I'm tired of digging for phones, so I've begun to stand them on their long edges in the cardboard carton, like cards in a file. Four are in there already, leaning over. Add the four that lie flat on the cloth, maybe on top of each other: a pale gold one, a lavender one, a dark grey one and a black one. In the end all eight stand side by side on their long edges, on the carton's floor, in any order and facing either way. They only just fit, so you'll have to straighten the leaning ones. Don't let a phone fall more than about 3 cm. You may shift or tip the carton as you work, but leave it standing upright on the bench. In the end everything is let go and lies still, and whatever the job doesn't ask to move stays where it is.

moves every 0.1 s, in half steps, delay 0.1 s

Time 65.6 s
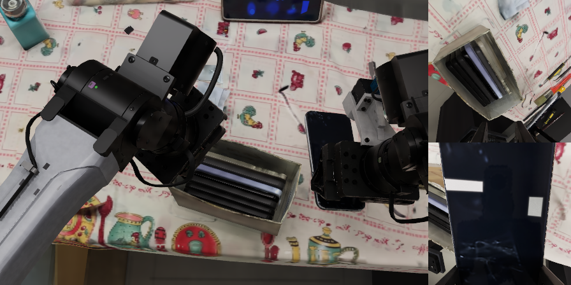C569 R526679306461592506592539501068 L486664314532593520566463565027

R403454515501478548490 L499480510522540479507
R417458516503482542490 L499488510519532483500
R416458520505482543490 L500486508519534483500
R418456521507482543490 L502486507519534483500
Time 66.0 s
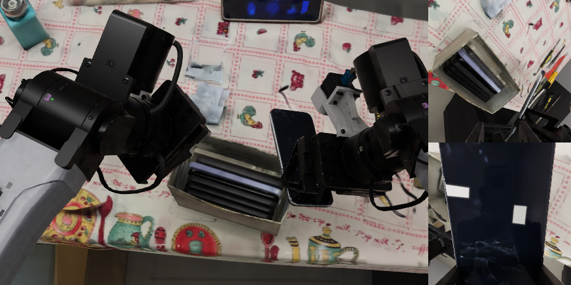C569 R516677306447585499585553506068 L484660314543588522571452552034

R415456522507482543490 L499486510519532483500
R433458519508486538490 L504492509516526486500
R439458517507488535490 L508494508516524488508
R444458516507488533490 L508496508514522487508
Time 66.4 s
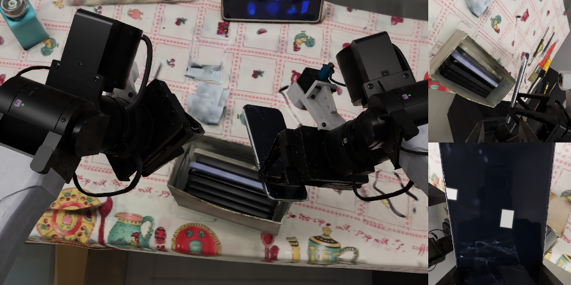C569 R508677308437578495577563510068 L483657314551583522573445541036

R444462514506488531490 L504496509513520489500
R447462512507490529490 L503496511513516489500
R451458513507490527490 L504496509511516491500
R453458512507492527490 L504498507511514491500
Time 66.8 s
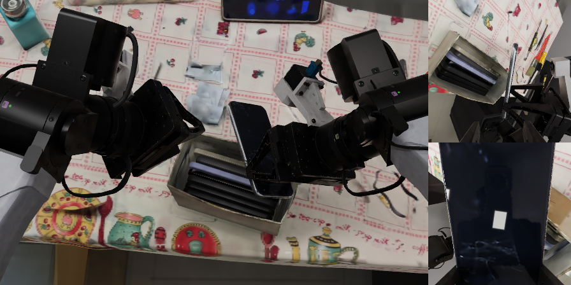C569 R503676309432573493572568512068 L482656314556580521573440533041

R455462513505492526490 L504498507508514492500
R456462511505492526490 L504498507508514492500
R461462508504492524490 L504500507508512494500
R467464507504492522490 L504502509506508493500
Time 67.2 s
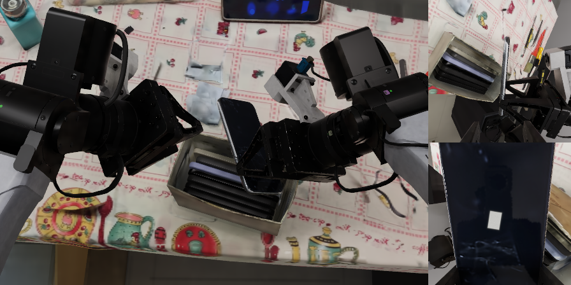C569 R500675310428569492568572514068 L482654314559578520573438528041

R472464505505494518490 L506502510505506495500
R476464506505494518490 L506504510505504495500
R476464506506494516490 L506504510505504497500
R476464506506494516490 L506504510505504497500
